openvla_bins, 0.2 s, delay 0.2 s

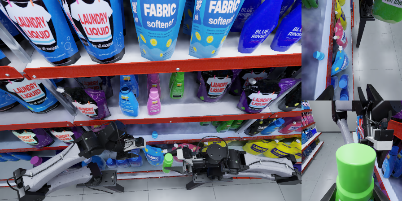R 66 242 648, -99 9 11, -2 -84 54, 46. L -67 232 757, 67 38 64, 3 84 -54, 49. Camera 969, -3 -54 -84

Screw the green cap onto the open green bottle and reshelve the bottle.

134 111 122 128 139 146 5 134 130 146 128 118 109 137
